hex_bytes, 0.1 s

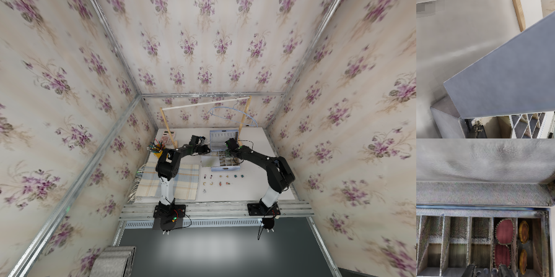R 180 802 510, -2 85 53, 100 -2 6, 20. L 18 820 544, 78 58 24, 63 -74 -24, 0. Camera 886, 0 77 64, 100 0 0

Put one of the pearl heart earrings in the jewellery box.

800803805800800800D4E8008008007FB7F480AFFF
